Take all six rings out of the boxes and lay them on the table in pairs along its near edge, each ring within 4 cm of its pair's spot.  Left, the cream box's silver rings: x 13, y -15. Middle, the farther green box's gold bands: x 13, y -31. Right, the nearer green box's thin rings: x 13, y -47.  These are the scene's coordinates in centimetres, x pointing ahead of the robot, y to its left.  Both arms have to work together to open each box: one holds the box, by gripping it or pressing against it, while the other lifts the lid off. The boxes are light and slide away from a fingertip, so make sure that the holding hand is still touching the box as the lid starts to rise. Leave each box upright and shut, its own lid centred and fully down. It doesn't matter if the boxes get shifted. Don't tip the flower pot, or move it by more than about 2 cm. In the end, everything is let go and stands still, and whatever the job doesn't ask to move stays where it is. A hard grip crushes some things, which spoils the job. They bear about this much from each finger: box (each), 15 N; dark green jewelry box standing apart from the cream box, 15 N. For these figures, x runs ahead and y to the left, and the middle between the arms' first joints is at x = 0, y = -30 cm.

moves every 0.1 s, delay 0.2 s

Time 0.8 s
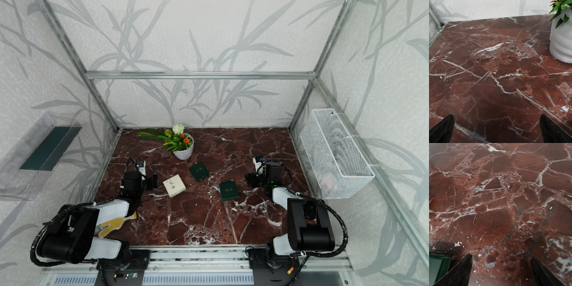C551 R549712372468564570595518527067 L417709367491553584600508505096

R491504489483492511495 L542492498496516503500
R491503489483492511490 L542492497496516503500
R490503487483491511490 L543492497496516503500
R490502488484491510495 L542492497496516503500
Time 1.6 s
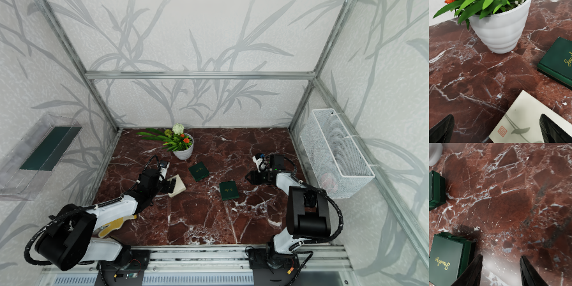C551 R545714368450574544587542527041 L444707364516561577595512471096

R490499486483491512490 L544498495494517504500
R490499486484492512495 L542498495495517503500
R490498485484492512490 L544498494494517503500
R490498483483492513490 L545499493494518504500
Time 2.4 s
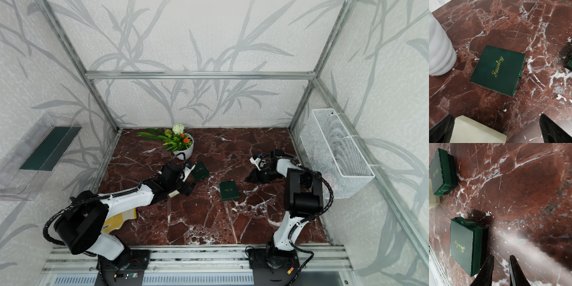C551 R542716364435574514575562522017 L472706361536571561579512439096

R490494483482493513489 L545499491494518503500
R491494482481494514490 L545500490494518504500
R491493483482494513500 L543500490494518504500
R493492485486496511500 L543501490494518504500
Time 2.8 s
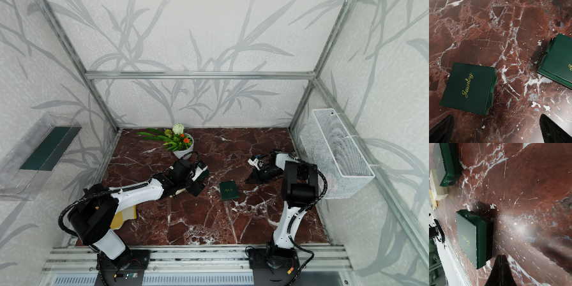C551 R541718361429570499569570517000 L485706360544575550567510427096

R494489488491498509500 L543501489493519504500
R495489491494500507500 L541501489493518504500
R496490494496500506500 L539502488493518504500
R497491496496501505500 L534503488493517503500
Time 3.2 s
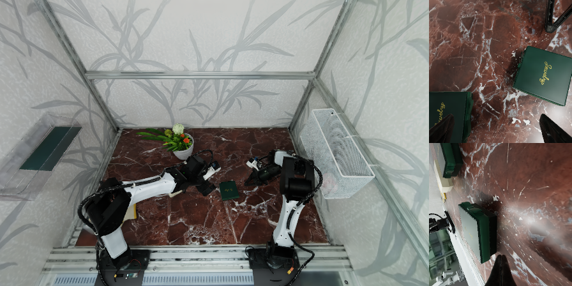C551 R539718359425565489564576513000 L499705358549578539554508416096

R497491496496501505500 L530503489494515503500
R497492497497501504500 L525504489494514503500
R498495497497500503500 L518503490495511503500
R499498498 L515502491495511502500
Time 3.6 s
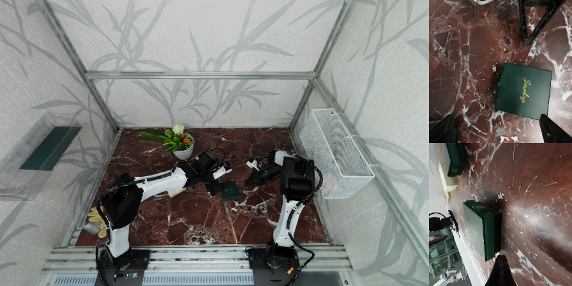C551 R539717358424563488562577511000 L510705357552581527541505409096

L513502492496510502500
L513502493496510502500
L513503492496510502500
L513503492496510502500
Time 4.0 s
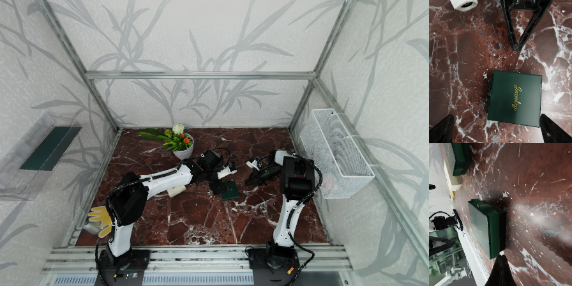C551 R538715357422561486560579509000 L514705356552583521533503406096

L512503492496510502500
L511503492496510501500
L508503493496508501500
L505503493497506501500
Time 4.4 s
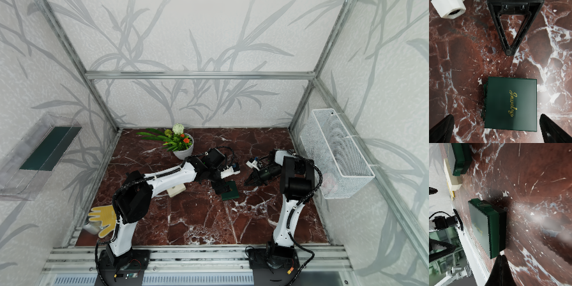C551 R538715357422561486560579509000 L518705356552584515526501404096

L504503494497504501500
L504502495498503500500
L505501496498503500500
L505501496498503499500
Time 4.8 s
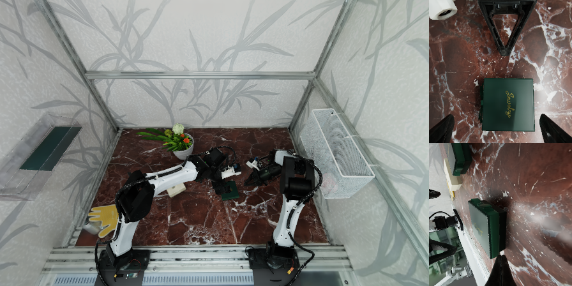C551 R538715357422561486560579509000 L518705355552585512523500403096

L504501497
L502502497
hold
hold
